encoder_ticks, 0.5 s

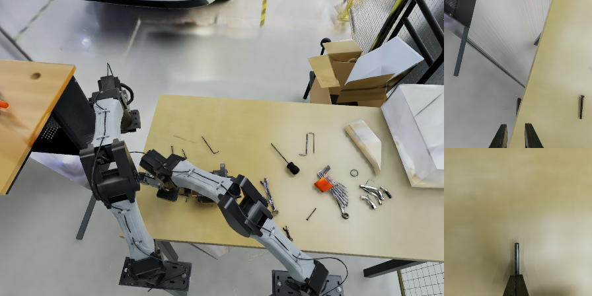R joints 60 145 125 -57 2 -22, 274 236 15, 14 17 -97, 98 -16 12, 3. L joints 21 119 107 -60 1 5, 447 397 142, 31 9 -95, 27 -96 -1, 17. Camera -109 30 918, 54 3 -84, 8 -100 1
2734,3702,3468,1405,2074,1803,3,2288,3402,3266,1370,2062,2102,17

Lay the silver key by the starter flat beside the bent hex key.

2755,3720,3615,1266,2084,1830,0,2288,3402,3266,1370,2062,2102,18
